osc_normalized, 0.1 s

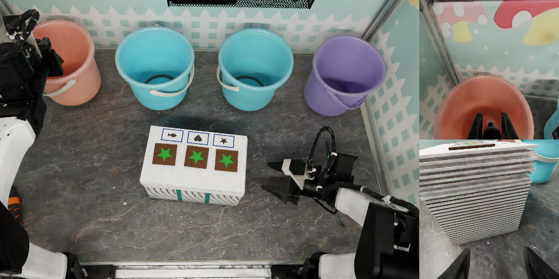R 258 -203 77, 32 91 -27, 94 -34 -2, 60. L 524 375 281, 96 15 -24, 15 -99 -1, 16. Camera 3 -1 873, 42 -4 -91, -1 -100 5

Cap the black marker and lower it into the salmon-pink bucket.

[0.000, 0.000, 0.000, 0.000, 0.000, 0.000, -0.29, 0.008, 0.000, -0.002, 0.000, 0.000, 0.000, 1.00]
